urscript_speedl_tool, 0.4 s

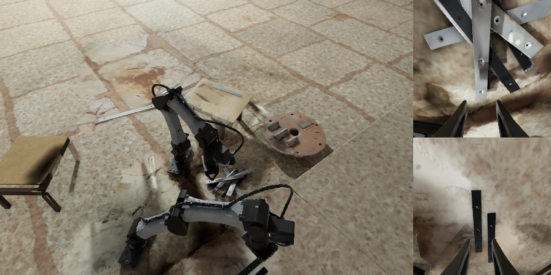R 179 924 350, 16 99 -4, 58 -13 -80, 32. L 23 1049 761, 8 99 -9, 15 -10 -98, 42. Camera 1112, 0 72 69, 100 0 0

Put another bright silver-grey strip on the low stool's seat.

speedl(in_tool([0.000, 0.000, 0.000, 0.00, 0.00, 0.00]), a=5) # right
rq_move(166) # right
speedl(in_tool([-0.001, -0.003, 0.039, 0.00, 0.00, 0.00]), a=5) # left
rq_move(138) # left
